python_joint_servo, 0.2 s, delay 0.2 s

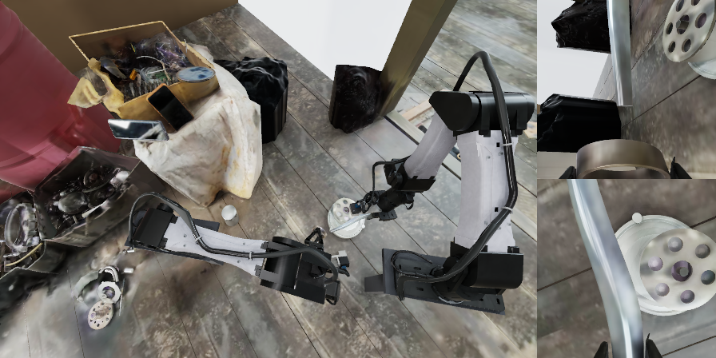R joints 7 153 48 9 -15 -104, 226 -238 193, -11 26 -96, 94 34 -1, 21. L joints -95 185 92 20 -74 4, 128 -71 179, 95 -18 -25, -28 -19 -94, 54. Camera -78 11 1001, 44 14 -89, 17 -98 -7
right.servo_j([0.115, 2.672, 0.846, 0.163, -0.260, -1.811])
right.gripper.move(0.021)
left.servo_j([-1.666, 3.226, 1.601, 0.347, -1.295, 0.077])
left.gripper.move(0.054)

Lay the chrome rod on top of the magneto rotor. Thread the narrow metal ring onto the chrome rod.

right.servo_j([0.115, 2.667, 0.844, 0.159, -0.278, -1.815])
right.gripper.move(0.000)
left.gripper.move(0.014)
